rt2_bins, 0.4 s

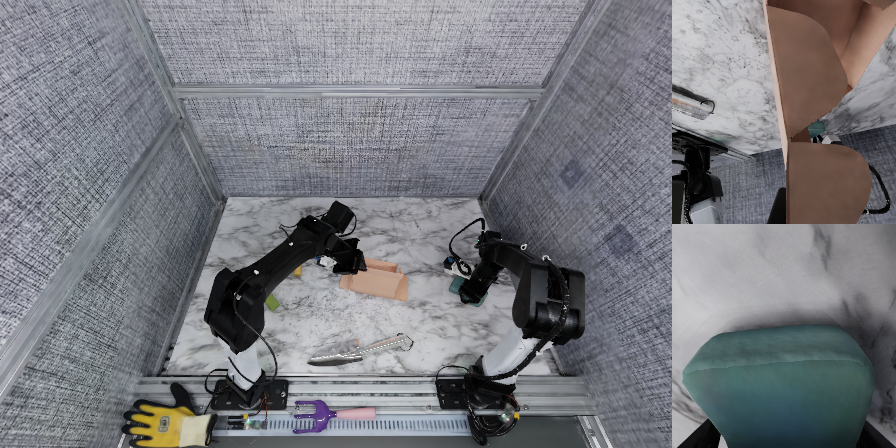R 291 -374 18, 0 0 -100, 74 -67 0, 77. L 293 -8 172, -1 -63 -78, 96 -22 16, 2. Camera -124 72 881, 64 0 -77, 0 -100 0

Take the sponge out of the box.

0 129 128 128 128 128 128 42 128 128 128 128 128 128 255
